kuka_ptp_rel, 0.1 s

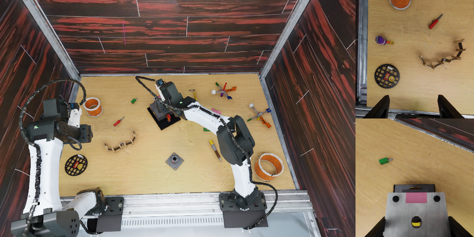R joints 39 119 93 -18 6 6, 457 35 136, 63 36 -69, 50 -87 1, 72. L joints 11 65 71 -75 2 6, 232 343 229, 37 3 -93, 7 -100 -1, 64. Camera -108 -8 936, 50 -3 -86, -3 -100 1

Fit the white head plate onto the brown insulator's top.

R: PTP_REL {A1 0.06, A2 0.39, A3 0.63, A4 -0.28, A5 0.29, A6 0.18}
R: GRIP(30.9)
L: GRIP(64.7)
